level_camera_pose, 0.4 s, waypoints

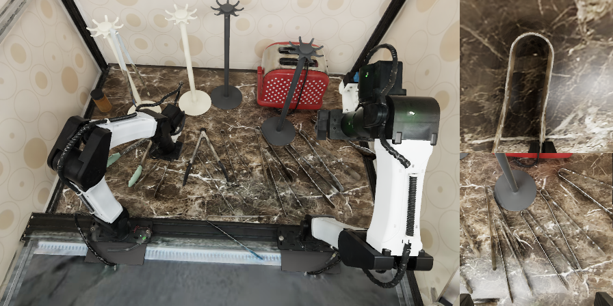R 277 523 358, 1 87 49, 100 0 -2, 91. L -204 845 435, 2 100 3, 97 -1 -24, 3. Camera 862, 2 88 48, 100 -2 0
R569631340501587549600500498091 L449711359502600503597499476003

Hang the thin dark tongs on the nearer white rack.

L443675368513596526596495472000
